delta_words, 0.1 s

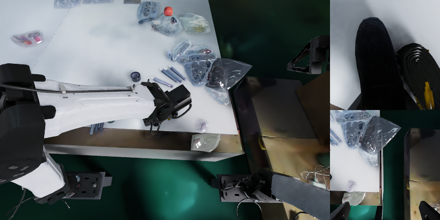R 351 233 231, 0 88 47, 100 1 -2, 95. L -37 515 232, -15 92 37, 93 0 37, 45. Camera 548, 1 90 44, 100 -2 0

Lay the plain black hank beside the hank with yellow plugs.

L left 5 down 6 away 1 tipaway 1 ccw 1 tipleft 1 close 15
